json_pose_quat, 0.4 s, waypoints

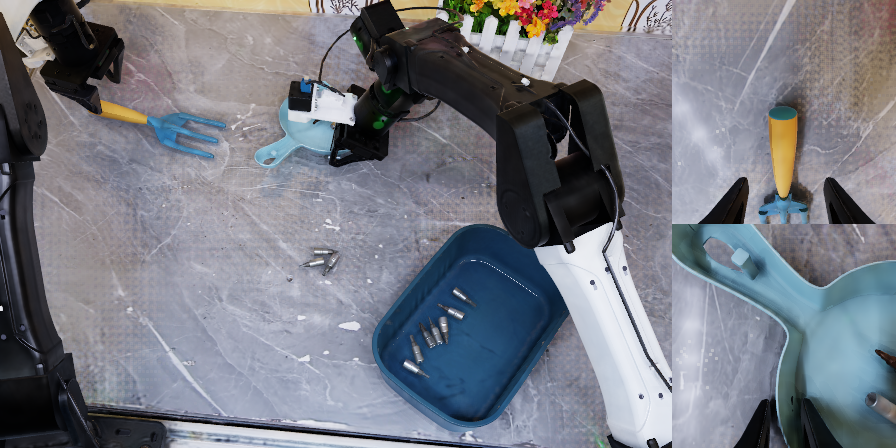R 442 50 15, -1 49 -87, 100 1 -1, 22. L 492 403 59, 11 -3 -99, 97 -23 11, 55. Camera -118 -4 726, 52 5 -85, 9 -100 -1
{"right": {"position": [0.442, 0.050, 0.015], "rotation": [0.184, -0.681, -0.687, -0.177], "gripper": 0.022}, "left": {"position": [0.492, 0.403, 0.059], "rotation": [0.046, 0.784, 0.619, 0.032], "gripper": 0.055}}

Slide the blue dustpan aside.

{"right": {"position": [0.442, 0.050, 0.024], "rotation": [0.184, -0.683, -0.686, -0.173], "gripper": 0.023}, "left": {"gripper": 0.056}}
